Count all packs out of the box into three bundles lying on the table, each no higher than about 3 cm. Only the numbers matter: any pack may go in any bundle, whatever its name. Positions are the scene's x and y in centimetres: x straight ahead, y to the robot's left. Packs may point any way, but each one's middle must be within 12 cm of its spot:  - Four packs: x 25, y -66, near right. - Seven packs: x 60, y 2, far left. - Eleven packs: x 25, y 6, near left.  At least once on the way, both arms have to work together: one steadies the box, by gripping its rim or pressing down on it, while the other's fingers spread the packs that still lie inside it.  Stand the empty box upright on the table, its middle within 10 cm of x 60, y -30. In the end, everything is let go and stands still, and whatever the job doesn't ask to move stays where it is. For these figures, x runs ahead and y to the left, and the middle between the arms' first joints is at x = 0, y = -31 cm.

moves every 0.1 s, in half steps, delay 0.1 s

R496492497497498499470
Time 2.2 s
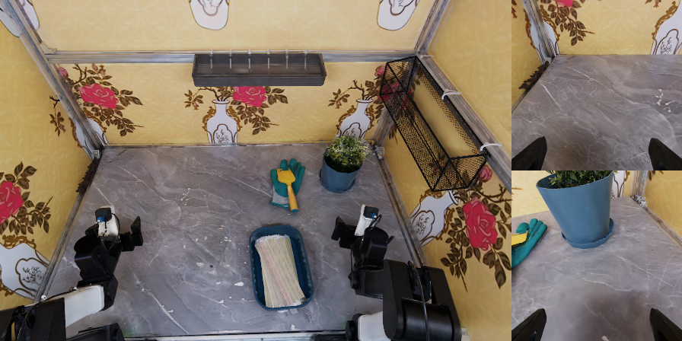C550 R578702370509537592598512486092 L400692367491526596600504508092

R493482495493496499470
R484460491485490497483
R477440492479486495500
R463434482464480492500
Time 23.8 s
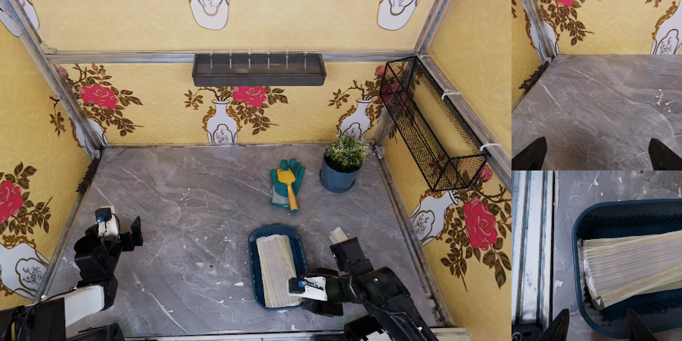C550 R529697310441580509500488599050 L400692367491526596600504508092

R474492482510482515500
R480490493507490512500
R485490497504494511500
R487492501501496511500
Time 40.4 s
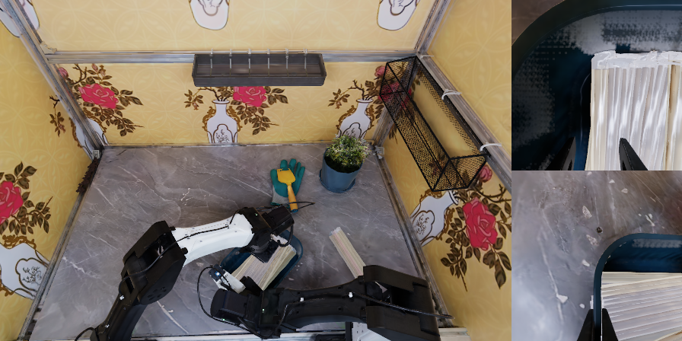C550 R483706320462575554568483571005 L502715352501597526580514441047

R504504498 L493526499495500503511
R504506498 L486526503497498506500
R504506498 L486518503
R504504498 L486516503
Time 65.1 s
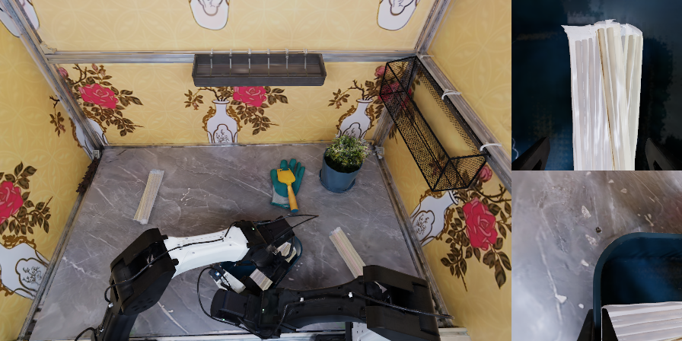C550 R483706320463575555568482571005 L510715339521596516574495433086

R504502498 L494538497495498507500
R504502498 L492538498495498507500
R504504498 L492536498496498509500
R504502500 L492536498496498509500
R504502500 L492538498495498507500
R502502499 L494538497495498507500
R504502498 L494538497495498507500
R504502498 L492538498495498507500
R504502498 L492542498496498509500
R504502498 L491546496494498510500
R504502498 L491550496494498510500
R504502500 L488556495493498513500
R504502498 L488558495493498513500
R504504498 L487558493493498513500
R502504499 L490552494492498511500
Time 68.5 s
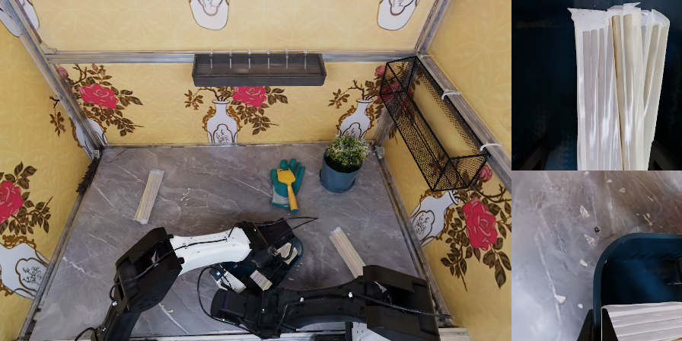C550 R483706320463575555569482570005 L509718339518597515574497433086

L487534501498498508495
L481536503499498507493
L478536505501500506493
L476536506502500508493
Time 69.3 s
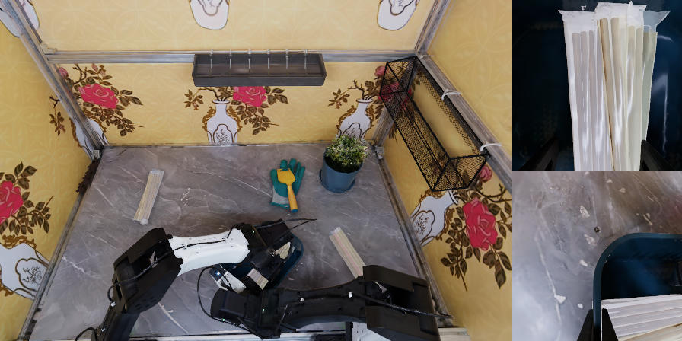C550 R483706320463575555569482570005 L508719341517597520575501434068

L482536496495502507493
L482536496495500507493
L479536495493500508493
L478536494493500508493
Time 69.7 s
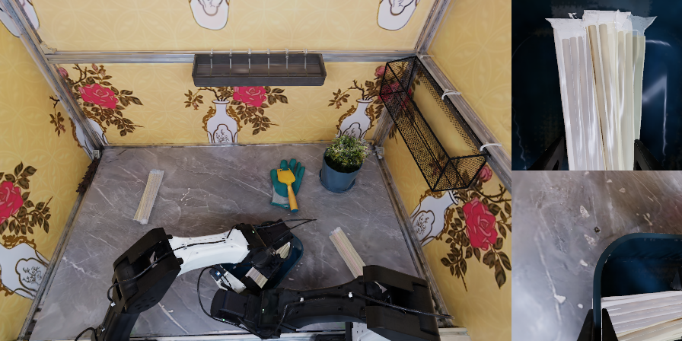C550 R483706320463575555569482570005 L508719341518596521575501433058

L478536494493500508493
L477536492491500509493
L477536492491500509493
L478536489491500509493
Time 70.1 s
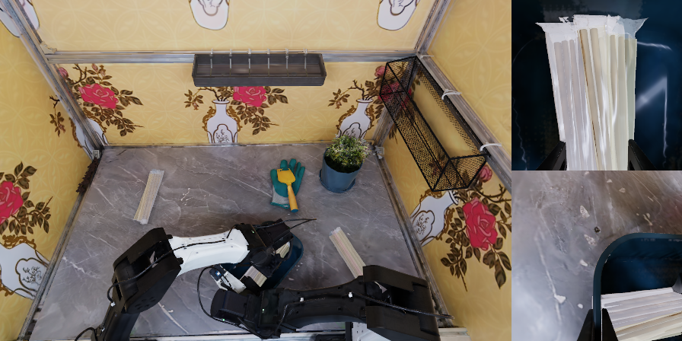C550 R483706320463575555569482570005 L508719342518596522575501434049

L478536489491502509493
L478536489491500509495
L500500500500500500506
hold
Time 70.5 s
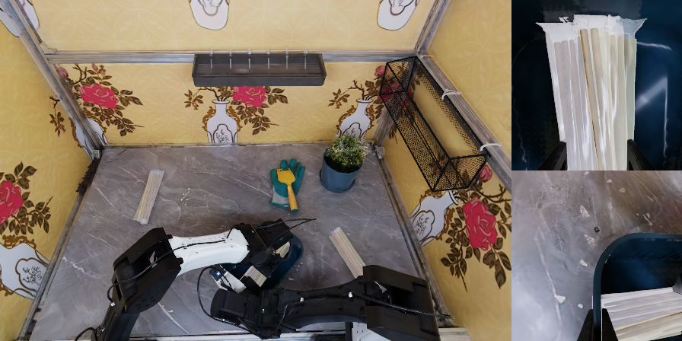C550 R483706320463575555569482570005 L508719342518596522575501434049

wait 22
L500490500
L498480501
L492458507
L486434512
L478402521
L474372532
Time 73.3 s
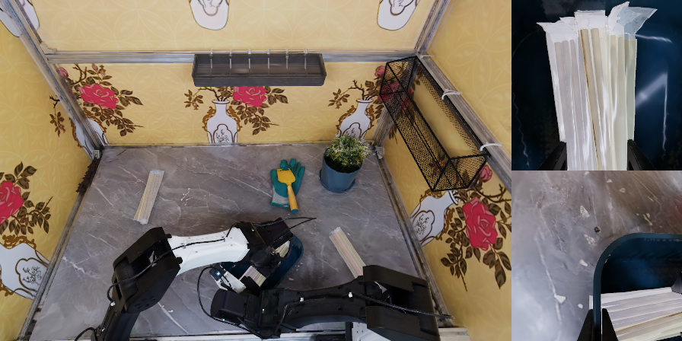C550 R483706320463575555569482570005 L507717341516597518575500433049

L474346535506500494500
L474334535508500493500
L460354536506500494500
L447380536
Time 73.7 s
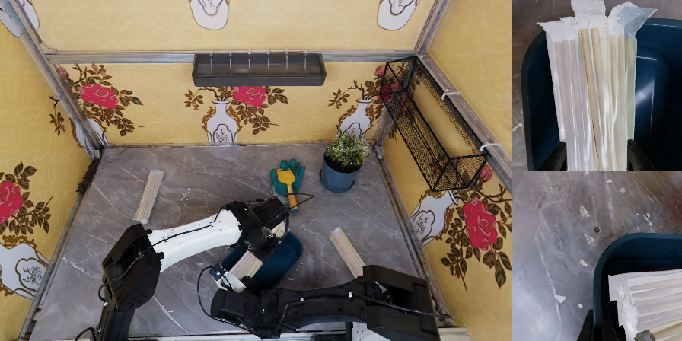C550 R483706320463575555569482570005 L505701347518596519575499434049

L421418548503494501500
L408440562503492501500
L392452569506488499500
L379456571508486498500
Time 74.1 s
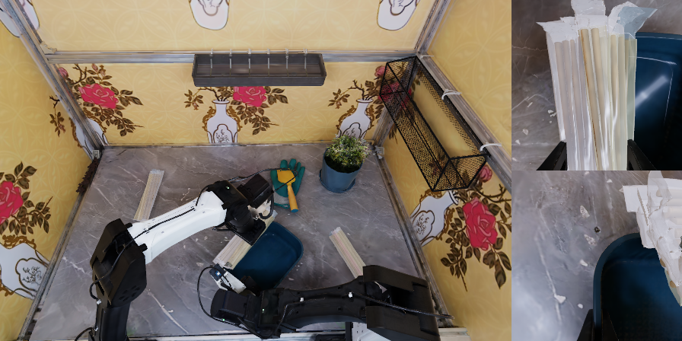C550 R483706320463575555569482570005 L492694358515597518579499439049

L366464547510482497500
L361468526511478494500
L359474498511474494500
L363476484512472493500
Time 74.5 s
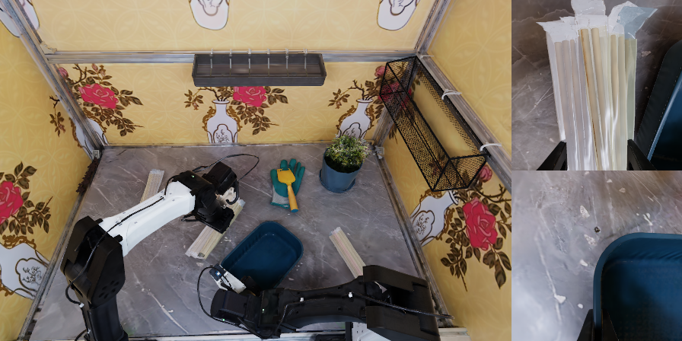C550 R483706320463575555569482570005 L467695362510598518587500451049

L363478479515472494500
L362482478515472494500
L360486479516470496500
L359490480516470496500
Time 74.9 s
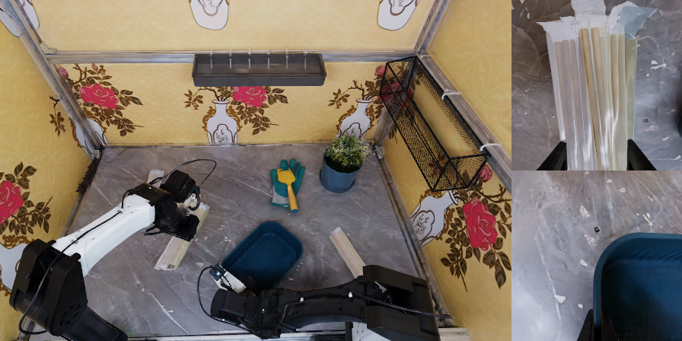C550 R483706320463575555569482570005 L446697356507598520594500466049

L360492479515472499500
L359494480513472499500
L363494479513476499500
L365496479512478500500
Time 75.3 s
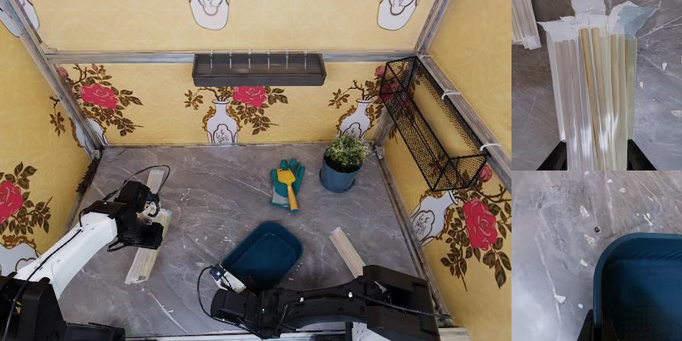C550 R483706320463575555569482570005 L421699351504597523599500486049

L384498480513482502500
L402502483513486502500
L433520491513494502500
L452536499511498503500
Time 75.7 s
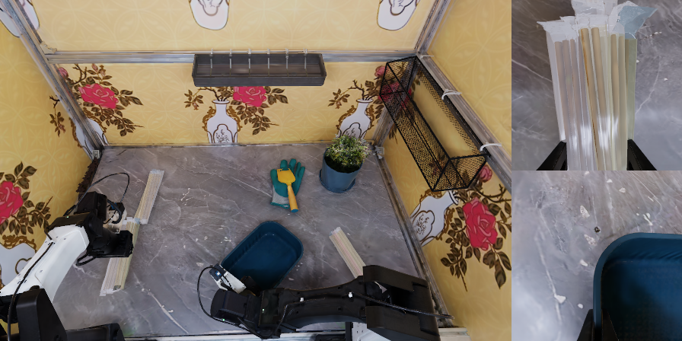C550 R483706320463575555569482570005 L400704345500597523600499503049

L475550509511504503500
L486556517511504503500
L492544523514504504500
L491528525514502504500
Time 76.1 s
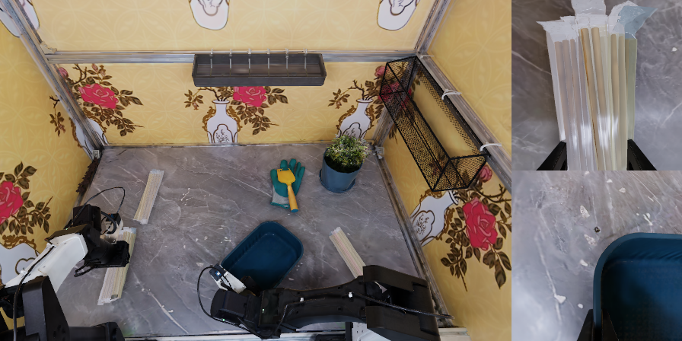C550 R483706320463575555569482570005 L398714343501598522600499502049

L490510528516502505500
L491504525514502504500
L492504518511500503500
L493504516508500502500
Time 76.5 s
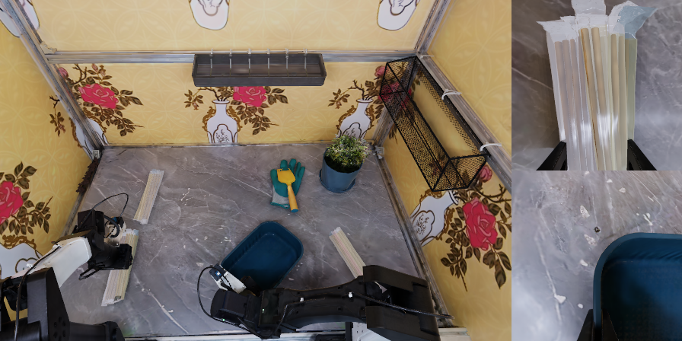C550 R483706320463575555569482570005 L398718344500597525600499501049

L493500513508500502500
L494496510508500502500
L495494507505500502500
L494492506
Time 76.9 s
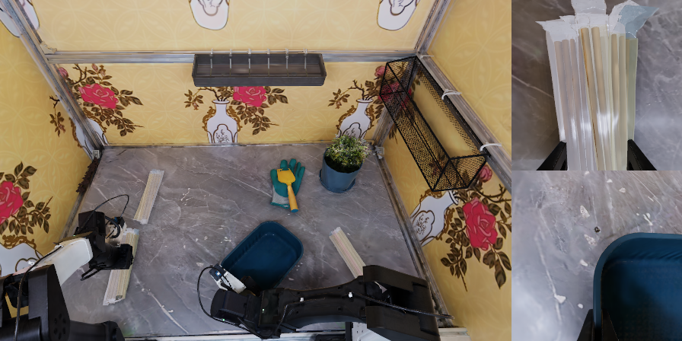C550 R483706320463575555569482570005 L398719345500596526600500501049

L496494505
L496494505
L496494505
L496494505
L496494505
L496494505
L496494505
L497494504
L497494504
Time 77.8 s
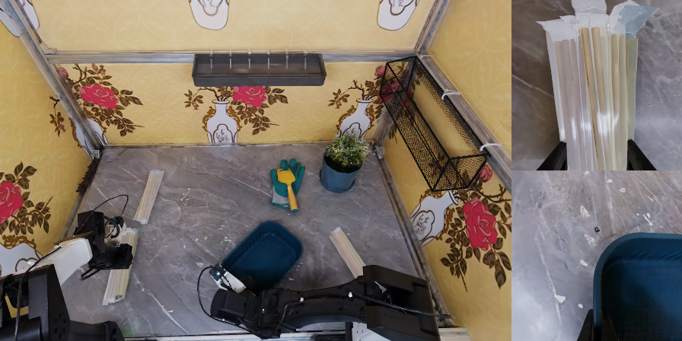C550 R483706320463575555569482570005 L398719345500596527600500501049

L500494504
L500494504
L500494504
L500494504
L500494504
L499494503
L500494504
R502492499 L500494504503500501514
R502482499 L499494503503500501514
R501456497 L499494503503500501509
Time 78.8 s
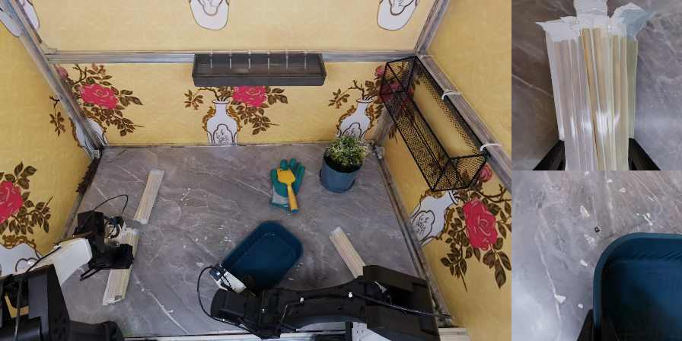C550 R484706320463575555569482570005 L397719345500596527600500501058

R501432497 L499494503
R496400500 L501486502
R482370505506498511500 L501476502
R462350526509498520500 L501454502
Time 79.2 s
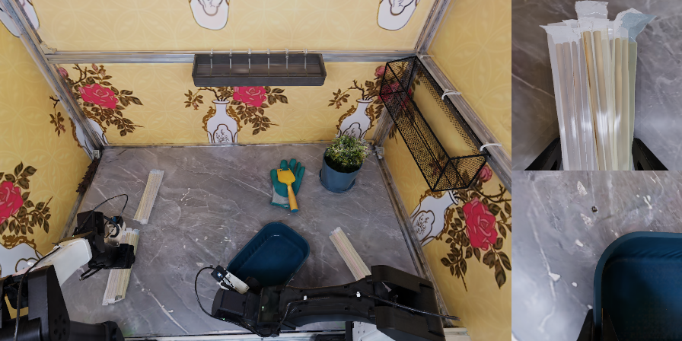C550 R489705317473582550565478573006 L397719346500596528600500501062

R443336545515498531500 L499436503
R432350576517492534500 L499410503
R430370598518486533500 L501396497
R424390624521478534500 L503396489
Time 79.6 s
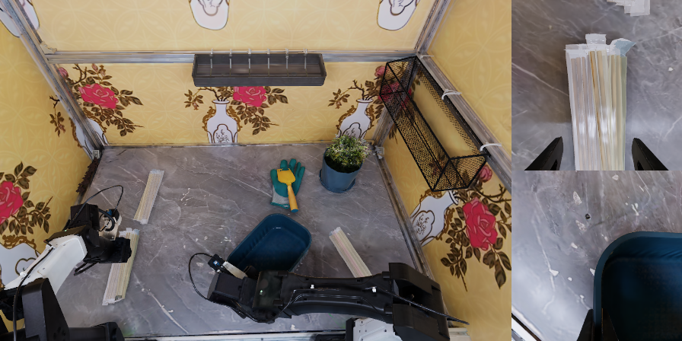C550 R489695323475586545564479574006 L397706348499595532600501501062

R411398641523472533500 L506400483492500498500
R398404654525468537500 L503424473489500497500
R388398662528464539500 L501442468487500498500
R388392669532462542500 L486472458489500497500
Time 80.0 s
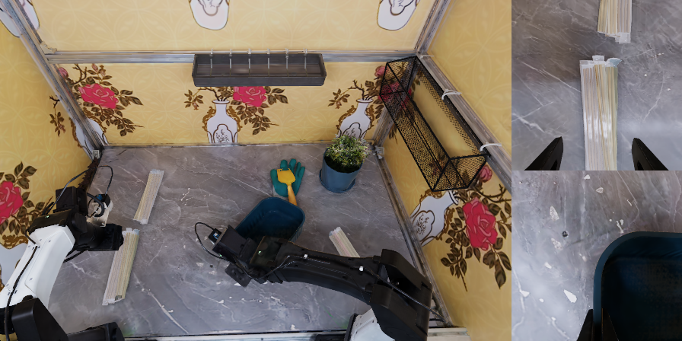C550 R487697340473589536558484580006 L396692348499595532600501501062

R389386675537460542500 L474492453492500498500
R396388680540464540500 L472502458495502498500
R403390684542468539500 L479508466496504500500
R412392685543472536500 L494508476495506498500
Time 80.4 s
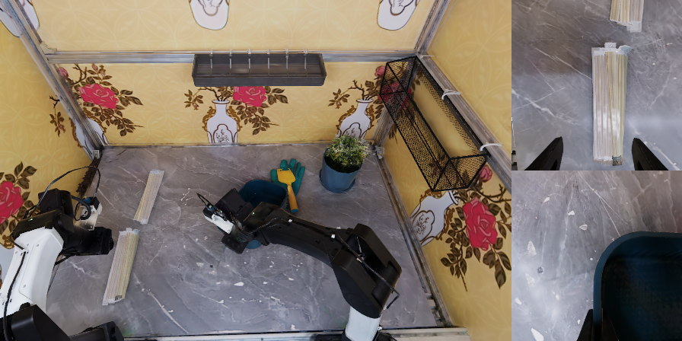C550 R480698360465589529548491587005 L391691343498595530600501503062

R421394688544474535500 L500506484496504497500
R431396686542476531500 L506502490
R438400682543478529500 L506502490
R443406666542478527500 L504502491
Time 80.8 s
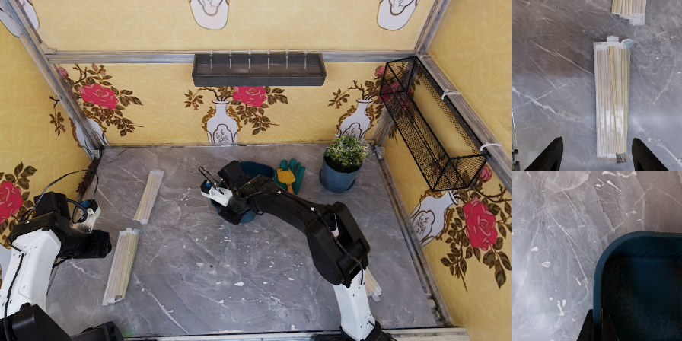C550 R476699380459587527542492590005 L391691342499596529600500502062

R450412649541480525500 L504502491
R455430618539484522500 L504502491
R460448597539488522500 L504502491
R464468572538490520500 L504502491
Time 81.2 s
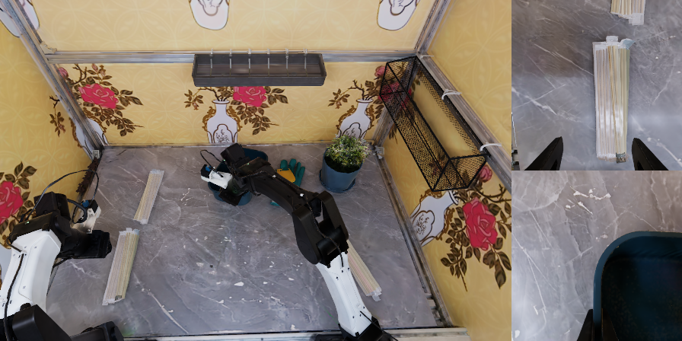C550 R473702395454585525536492593005 L391691342499596529600500502062

R464480563537494521500 L502502492
R465480560534496520500 L504502491
R467476560531498519500 L502500492
R473478554528500517500 L502500492
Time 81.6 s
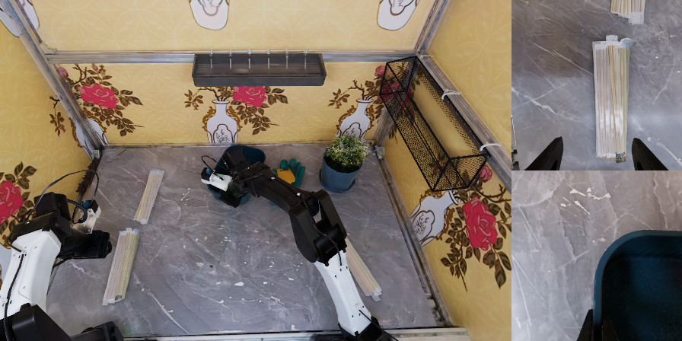C550 R472706397452583527533489594006 L391691342499596529600500502062

R475482550527500515500 L502500492
R480488547526500513500 L503500494
R483492544524502510500 L502500495
R486498542521502509500 L502500495
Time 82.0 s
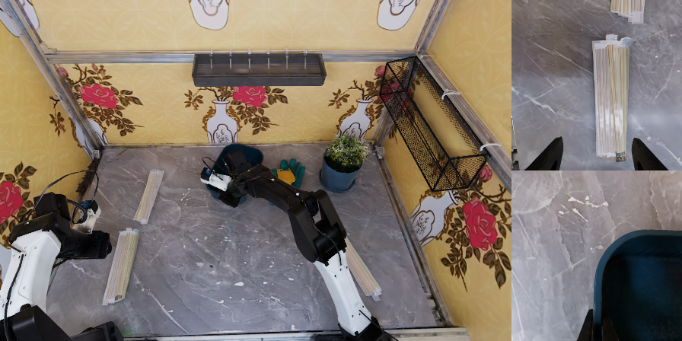C550 R470706398448580529533487594006 L391691342499596529600500502062

R488504541519502506500 L502500495
R491502537518502504500 L502500495
R492502536518502504500 L502500495
R492502536518504504500 L502500495
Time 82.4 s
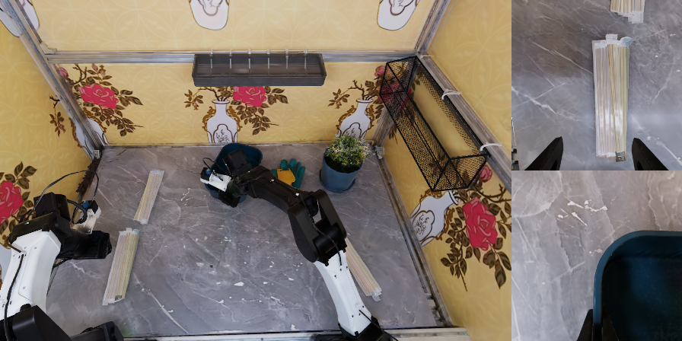C550 R470706399446579530533487594005 L391691342500596529600500502062

R492502536517504502500
R494502535517504502500
R496502534516504500500
R496502534514504501500
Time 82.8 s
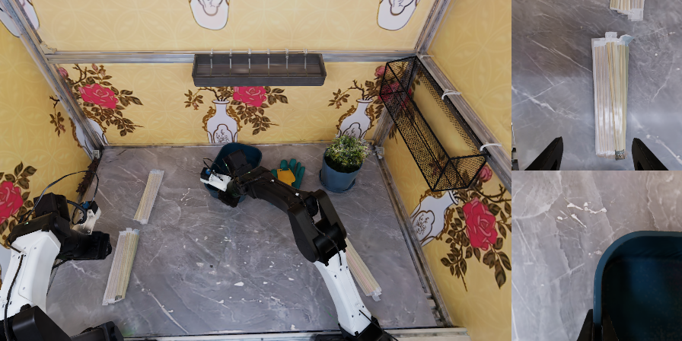C550 R469707399446578531533486593005 L391691341500596528600500502062

R496502534514504501500
R496502534516504500500
R496502534516504500500
R496502534514504501500
R496502534514504501500
R494502535516504500500
R496502534514504501500
R498500517507502501535
R500500500500500500535
R497482506504500503522
R485442522514500508500
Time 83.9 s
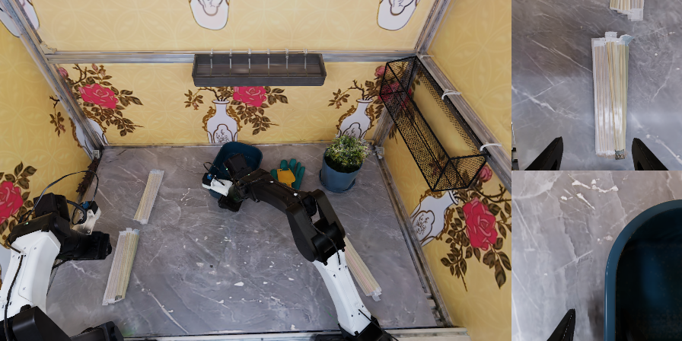C550 R472712395450583524532492594039 L391691341500596528600500502062

R480414529517500511500
R475388534521500513500
R474356540525500516500
R473334542526500518500
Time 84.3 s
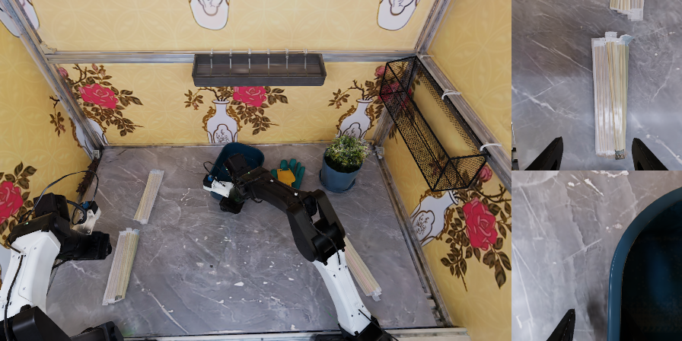C550 R473711393453586520532495595040 L391691341500596528600500502062

R484318529528500519500
R493306520532500521500
R508310502535502522500
R514308497536500524500
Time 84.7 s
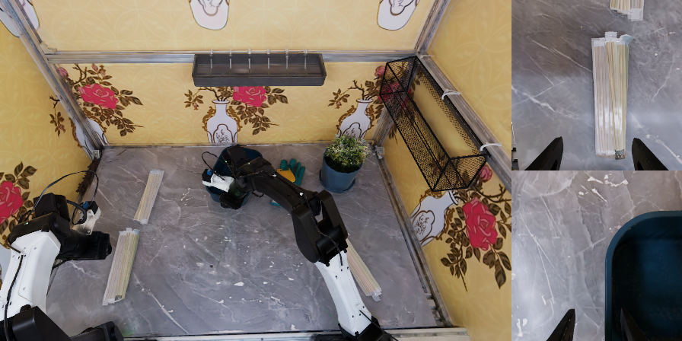C550 R476700390454587517532498595040 L391691341500596528600500502062

R513324499536500524500
R508342510536500524500
R497378524534502520500
R492404534533502518500
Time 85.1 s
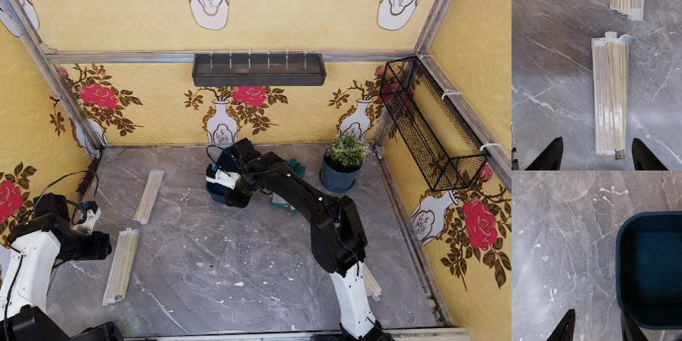C550 R480689383453587518532498595040 L391691341500596528600500502062

R483430544529500516500
R480446550527500515500
R477446554529500516500
R475452557529502516500
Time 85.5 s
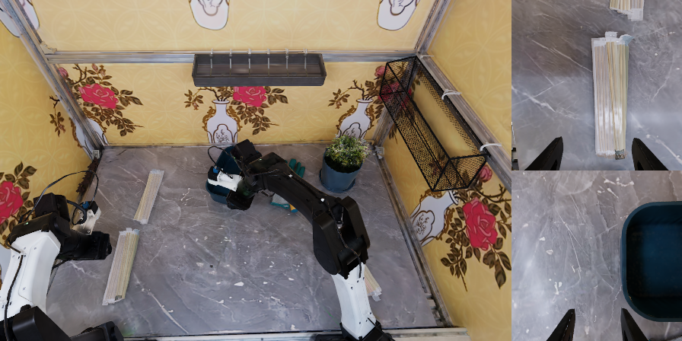C550 R481690381455588515532500595040 L391691341500596528600500502062

R475450557529502516500
R473444558529500516500
R473440558530500518500
R473434558533500518500
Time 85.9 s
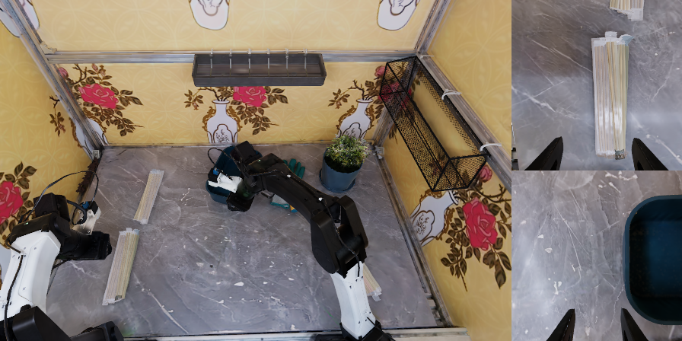C550 R482693381456589513532501595040 L391691341500596528600500502062

R471428559534502520500
R471426559534502520500
R472426561534500520500
R471426559534500520500
R471426559534500520500
R471426559534500520500
R471426559534500520500
R471426559534500520500
R471426559534500520500
R474432553532500517500
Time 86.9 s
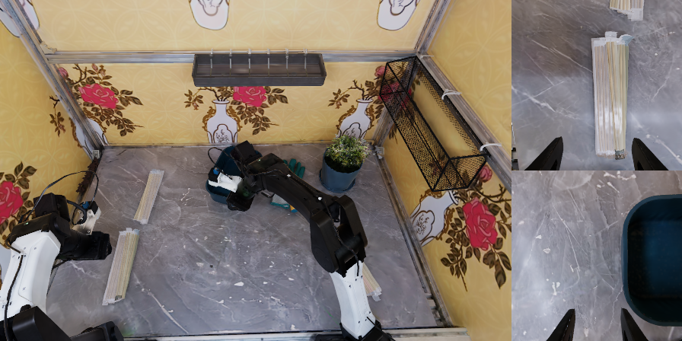C550 R481692383455588515532500595040 L391691341500596528600500502062

R478446539526500513500
R482456530522500511500
R484458529520500512500
R484458529520500512500
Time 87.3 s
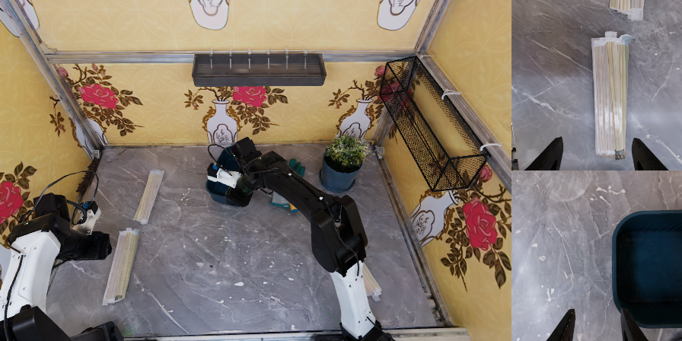C550 R480689385453586519532497595040 L391691341500596528600500502062

R483458528519500510500
R485460527519500510500
R485460527519500510500
R485460527519500510500
R485460527519500510500
R485460527519500510500
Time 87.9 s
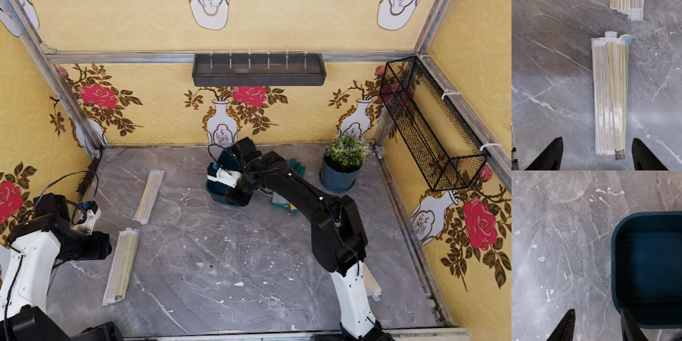C550 R480689385452586519532496595040 L391691341500596528600500502062

R486460524518500508500
R490464519516500507500
R493470513512500505500
R496474509509500504500
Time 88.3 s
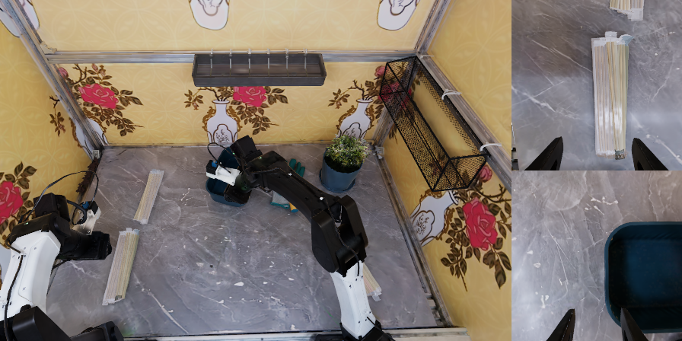C550 R479687387450584523532493594040 L391691341500596528600500502062

R496478509508500502500
R497478506506500503500
R497480506506500503500
R497482506506500503500
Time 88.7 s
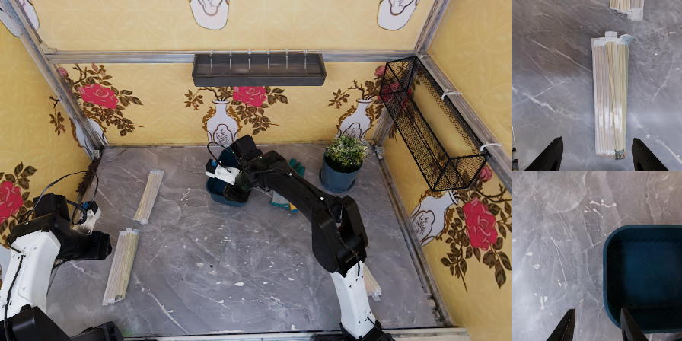C550 R479687388450583523532493594040 L391691341500596528600500502062

R497482506506500503500
R498482505506502503500
R498482505506502503500
R497482504
R499484503
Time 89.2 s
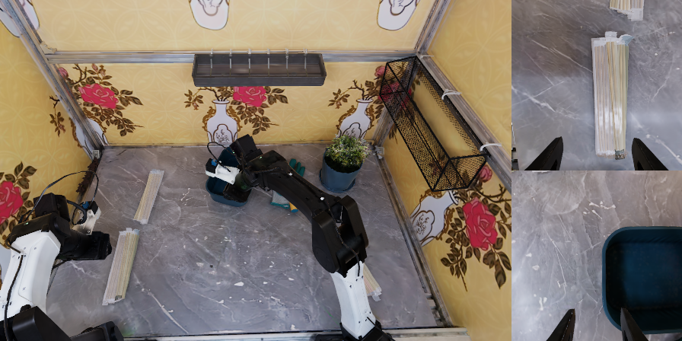C550 R478686388449583524532492594040 L391691341500596528600500502062

R499486503
R499488503
R499488503
R499488503
R499488503
R499488503
R499488503
R501490502
R500492500
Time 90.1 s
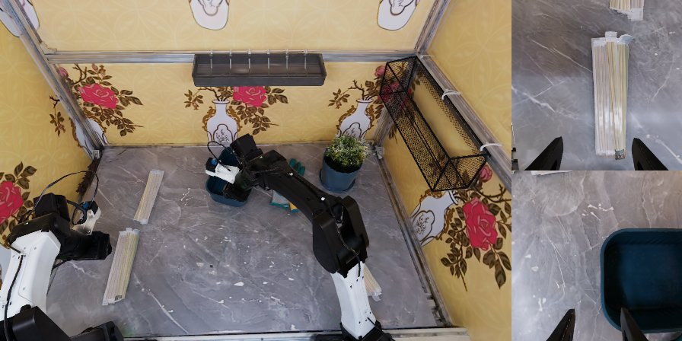C550 R478685389449582526532490594040 L391691341500596528600500502062

hold
R501504497
R501508497
R501508497
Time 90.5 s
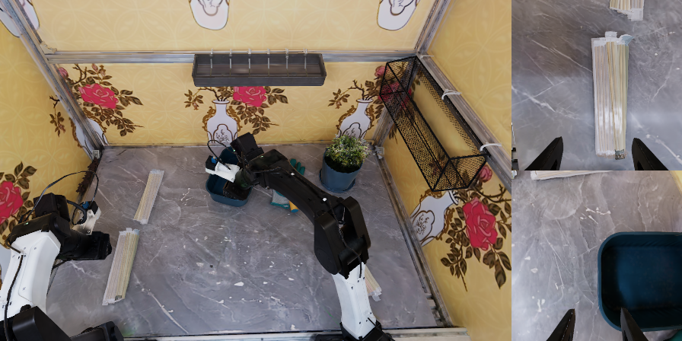C550 R478683389448581527532489594040 L391691341500596528600500502062

done
